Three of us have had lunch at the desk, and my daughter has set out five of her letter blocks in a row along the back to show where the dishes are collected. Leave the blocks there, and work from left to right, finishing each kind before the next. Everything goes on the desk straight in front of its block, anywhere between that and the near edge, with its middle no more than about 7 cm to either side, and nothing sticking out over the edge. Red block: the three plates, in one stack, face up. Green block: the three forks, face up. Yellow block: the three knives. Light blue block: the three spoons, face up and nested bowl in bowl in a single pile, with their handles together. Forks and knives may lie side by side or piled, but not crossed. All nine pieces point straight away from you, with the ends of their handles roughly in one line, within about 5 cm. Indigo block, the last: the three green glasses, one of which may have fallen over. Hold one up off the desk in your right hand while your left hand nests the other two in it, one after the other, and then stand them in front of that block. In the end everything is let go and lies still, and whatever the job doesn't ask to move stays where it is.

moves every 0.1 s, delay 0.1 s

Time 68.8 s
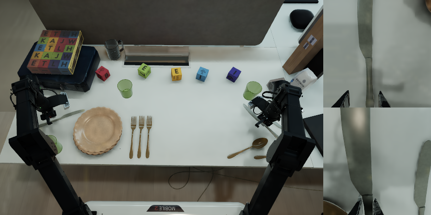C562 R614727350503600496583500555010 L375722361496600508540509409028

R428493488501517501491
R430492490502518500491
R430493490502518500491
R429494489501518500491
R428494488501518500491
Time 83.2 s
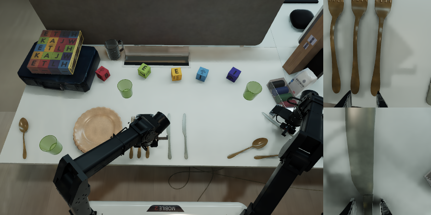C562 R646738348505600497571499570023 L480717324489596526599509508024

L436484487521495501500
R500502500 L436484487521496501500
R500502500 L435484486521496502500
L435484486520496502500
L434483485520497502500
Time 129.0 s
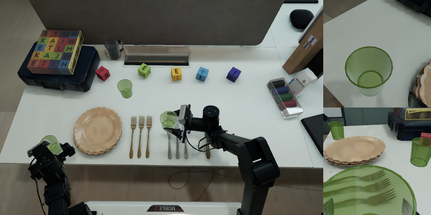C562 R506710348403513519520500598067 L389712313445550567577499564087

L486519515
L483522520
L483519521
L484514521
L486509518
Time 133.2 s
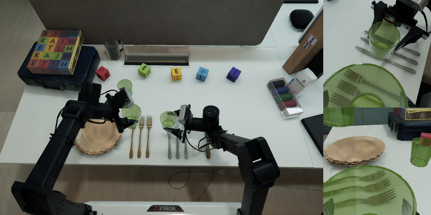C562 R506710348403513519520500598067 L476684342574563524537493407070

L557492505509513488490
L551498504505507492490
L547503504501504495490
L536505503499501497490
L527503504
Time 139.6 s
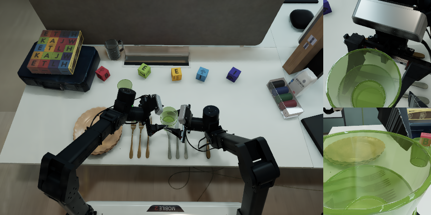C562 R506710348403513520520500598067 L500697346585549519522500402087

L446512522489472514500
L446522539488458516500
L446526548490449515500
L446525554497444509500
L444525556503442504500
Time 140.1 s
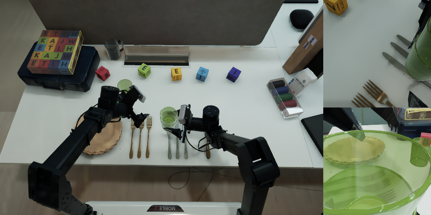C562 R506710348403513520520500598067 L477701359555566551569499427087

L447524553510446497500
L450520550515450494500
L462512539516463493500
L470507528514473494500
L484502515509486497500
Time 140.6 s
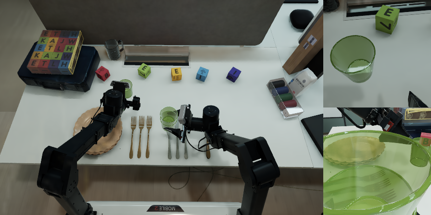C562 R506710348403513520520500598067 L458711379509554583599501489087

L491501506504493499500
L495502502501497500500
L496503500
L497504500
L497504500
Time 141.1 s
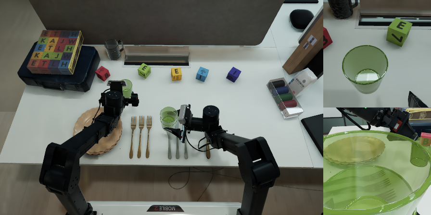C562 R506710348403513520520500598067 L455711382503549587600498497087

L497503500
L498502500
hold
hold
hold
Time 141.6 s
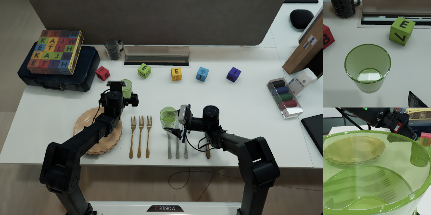C562 R506710348403513519520500598067 L455711382502550587600499499087

L499505507
L499510514
L499517523
L499519530
L500518530
L501515528
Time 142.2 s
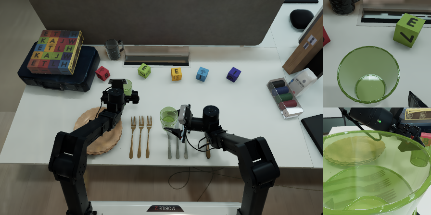C562 R506710348403513519520500598067 L454720391501551586600499500087

L502509523
L502507519
L502502511
L502499504
L502497501
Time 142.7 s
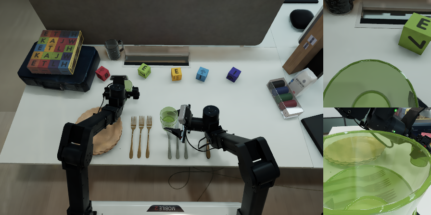C562 R506710348403513519520500598067 L453725399501550586600499500087

L502497501
L502496501
L502497501
L501497501
L501497501
L500498501
hold
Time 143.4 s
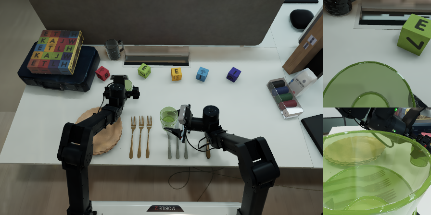C562 R506710348403513519520500598067 L454725399501550587600499499087

hold
hold
L500500500500499500460
L500500500500499500460
L499500500500499501460
L500501499500499501460
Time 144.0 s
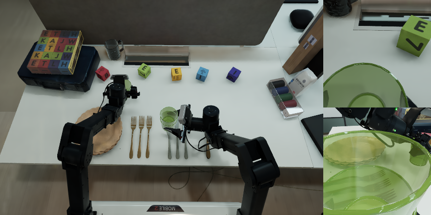C562 R506710348403513519520500598067 L454724399501550587600499499070

L500500500500500500460
L500500500500500500460
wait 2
L500490500
L500480500
L504462493497504501490
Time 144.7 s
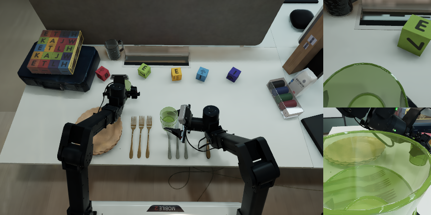C562 R506710348403513519520500598067 L454723399501551586600499500070

L509448486495509502490
L519450469490520504490
L528460455486530506490
L532469447485536506490
L533469445487538505490
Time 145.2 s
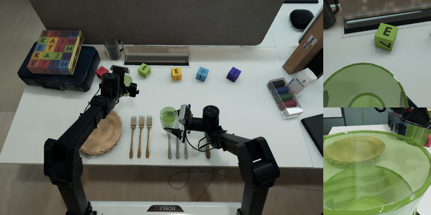C562 R506710348403513519520500598067 L460702388519561577597502474070

L533467445491540502490
L532466444494540499490
L533466444498540496490
L532465443500540494490
L535465445504539490490
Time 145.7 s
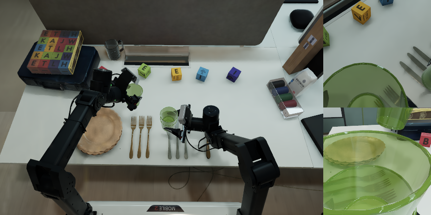C562 R506710348403513519520500598067 L474685365557567548565498424070

L538465446506538487490
L545474458506530488490
L551483467506523489490
L551494482504513492490
L547501494502507495490
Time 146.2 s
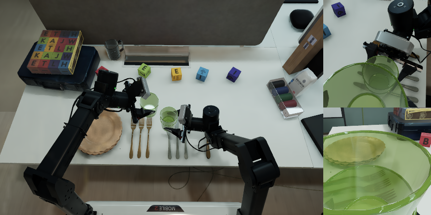C562 R506710348403513519520500598067 L493674347582553521525499403070

L538504502500502497490
L529507504
L515502503
L506499502
L501499501
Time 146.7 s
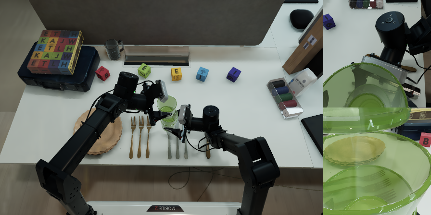C562 R506710348403513519520500598067 L506676347584551518521500402070

hold
hold
L504501501
L508503500
L507505500
L506505499
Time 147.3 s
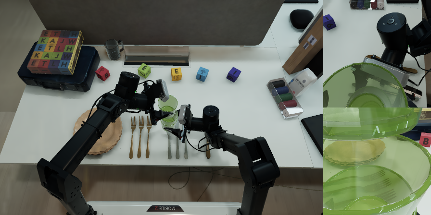C562 R506710348403513519520500598067 L508676348584550518521500402070

L503510500
L502514500
L502519500
L502522500
L501524500
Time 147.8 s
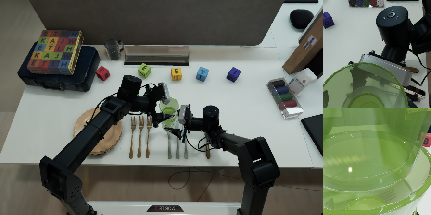C562 R506710348403513519520500598067 L509682348584550518521499402070

L501525500
L501519500
L501513500
L501506500
L501503500
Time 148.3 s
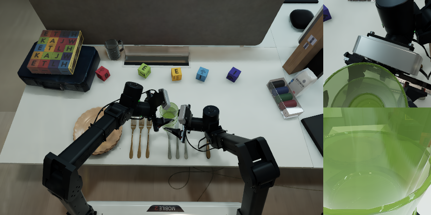C562 R506710348403513519520500598067 L509691347585550518521500402070

L500502500
L500502500
L500502500
L500502500
hold
hold
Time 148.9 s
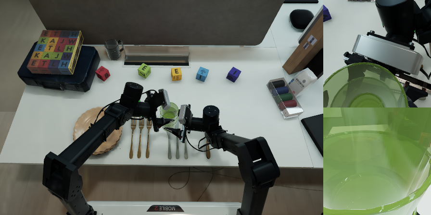C562 R506710348403513520520500598067 L509691348585550518521500402070

hold
L500501500499500500519
L500501500500500500519
L500501500500500500516
hold
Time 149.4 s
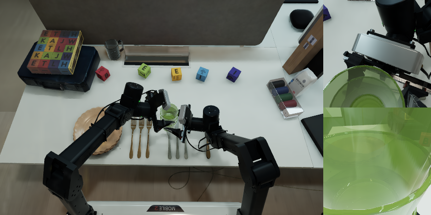C562 R506710348403513520520500598067 L509691348585550518521499402086

hold
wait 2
L491497498
L482494496
L470489492
L463487489
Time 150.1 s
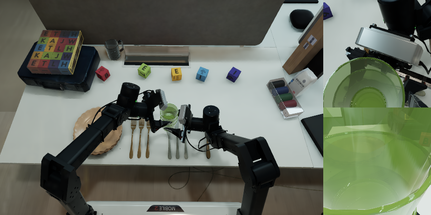C562 R506710348403513520520500598067 L505690347584550519522499402087

L455491483496497504500
L450496479492491507500
R509501502498503497490 L444506473488480512500
R519502504497506494490 L440514470485472516500
R536504508494514489490 L437517469485465516500
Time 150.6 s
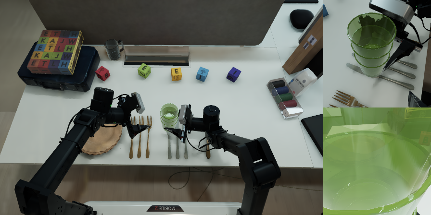C562 R508710348403515521521501598067 L482688339575560528539495408087

R548507511491520485490 L436517469487462514500
R557508513490525485490 L435517470490460512500
R560510512491527485490 L435517471493459510500
R561510512493528488490 L435517471497458507500
R561509512495529490490 L434516470501458505500
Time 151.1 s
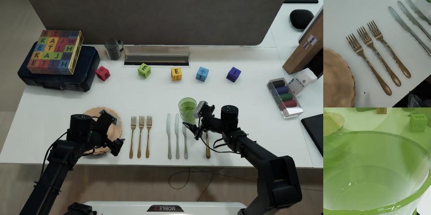C562 R532711353421537549554503584067 L453694323537576553584496446087

R561507513498530493490 L435514470505458503500
R561506513500531495490 L435513470508459502500
R562503514504531498490 L441512474511464500500
R562500515508532500490 L446510477513468500500
R563499516512531503490 L461506484511477499500
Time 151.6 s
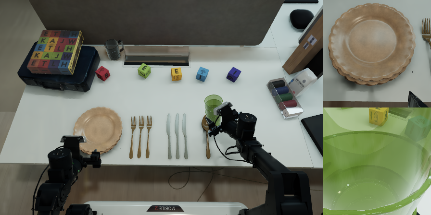C562 R561714358456543579587497550067 L425700309495569572600502505087

R563497516514530504490 L472503489509484499500
R563497516517528505490 L487501496505493499500
R562497515520526506490 L496500499
R548507511518520506490
R535515508515514504490
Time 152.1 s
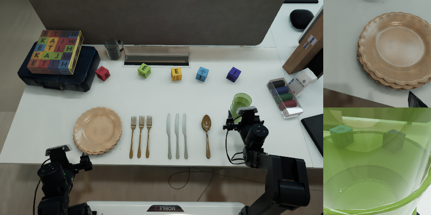C562 R589717363493523597600498508067 L416702305482561577597499524087

R518517504509507502490
R507514502506503501490
R503508501504502500490
R503507501503502500490
R503502501
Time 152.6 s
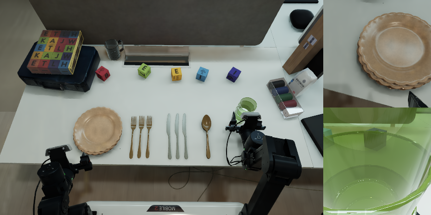C562 R594725364500514599600500500067 L416701305482561577597499524087

R503500501
R502500500
R502500500
R503500500
R503500500
hold
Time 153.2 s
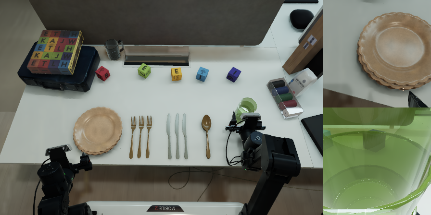C562 R595725365501512599600500499067 L416702305482561577597499523087

hold
R500500500500500500521
R500500500500500500521
R500501500500500500519
R500505499
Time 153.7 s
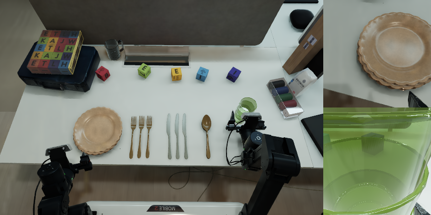C562 R595724365502510599600500498085 L416702305482561577597499523087

R500505499
R500504499
R500504499
R499501489
R499498480
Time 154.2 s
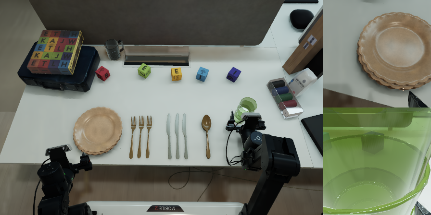C562 R595725364502512599600500498087 L416702305482561577597499523087

R500491470500499500500
R500485464
R499474458496499500500
R498464454491499501500
R499463456485499502500
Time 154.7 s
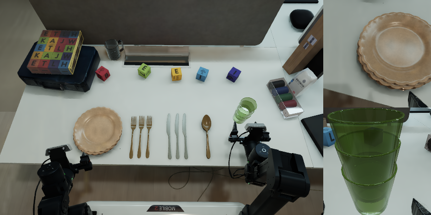C562 R595718348501515599600501498087 L416702305482561577597499523087

R498474457479499503500
R498487466481499503500
R498496474484499503500
R498503486490499502500
R498500495496499500500
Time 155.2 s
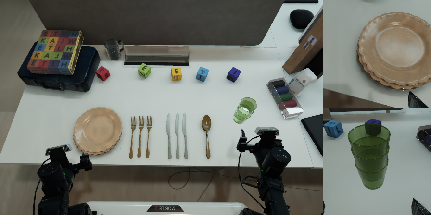C562 R595705333501535594600504498087 L416702305482561577597499523087

hold
R500498500
R500497501
R499497501
R499498501
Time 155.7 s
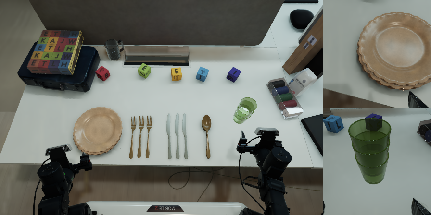C562 R595706332501537593600504498087 L416702305482561577597499523087

hold
hold
hold
hold
hold
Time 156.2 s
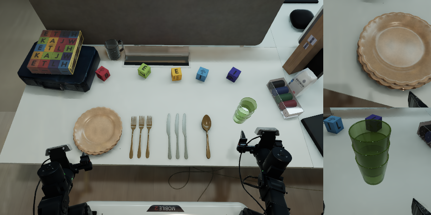C562 R595705332501537593600504498087 L416702305482561577597499523087

hold
hold
hold
hold
hold
